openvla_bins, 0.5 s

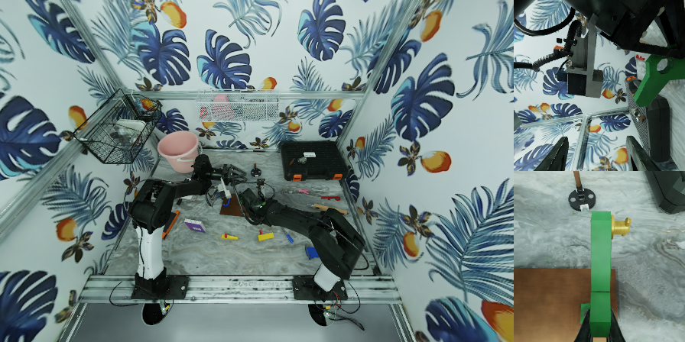R 15 140 807, 7 -10 99, 99 8 -6, 12. L -60 27 765, 99 9 -7, 2 47 88, 55. Camera 808, 0 -63 -78

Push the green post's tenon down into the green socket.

128 134 136 127 127 128 0 128 128 128 128 128 128 152
